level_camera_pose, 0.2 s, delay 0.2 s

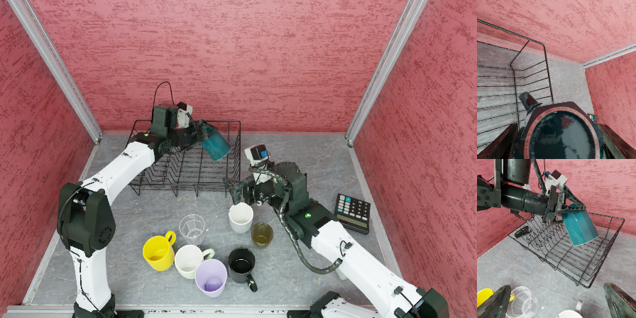R 9 589 425, -65 30 70, 76 19 63, 98. L -102 648 634, 65 48 59, 68 -71 -17, 78. Camera 879, 1 78 63, 100 -1 0
R502647356435530570576519563098 L474662408565548559568429483078

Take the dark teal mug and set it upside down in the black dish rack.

R502663355446556563582519553099 L478662412561552560578448465036
